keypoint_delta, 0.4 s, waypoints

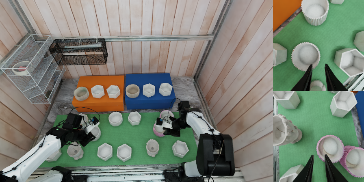R 157 808 362, -52 85 6, 10 -1 99, 30. L -271 806 334, 32 89 33, 73 -1 -69, 29. Camera 885, -1 77 64, 100 1 0

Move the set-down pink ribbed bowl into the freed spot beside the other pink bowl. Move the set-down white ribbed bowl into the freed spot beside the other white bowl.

R476543503499498492499499501 L519547519501501496495501502
